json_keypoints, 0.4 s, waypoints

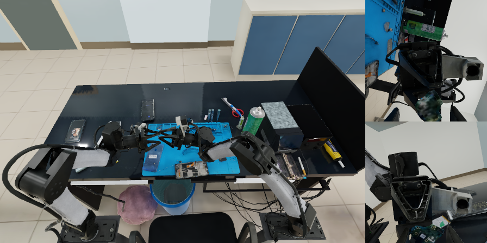R 337 119 169, 3 96 28, 96 5 -27, 35. L 323 137 166, 22 -97 -10, 24 -5 97, 48. Camera -126 17 821, 64 1 -77, -1 -100 -2
{"right": {"points": [333.7, 3.9, 135.8, 310.9, 117.9, 176.4, 363.8, 120.4, 161.7]}, "left": {"points": [296.9, 253.8, 178.5, 331.2, 135.7, 199.0, 315.2, 139.1, 133.3]}}

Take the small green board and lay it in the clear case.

{"right": {"points": [333.7, 3.9, 135.7, 312.3, 118.0, 175.9, 362.5, 120.4, 162.0]}, "left": {"points": [305.5, 250.9, 178.2, 339.1, 133.3, 196.7, 325.8, 135.7, 138.0]}}
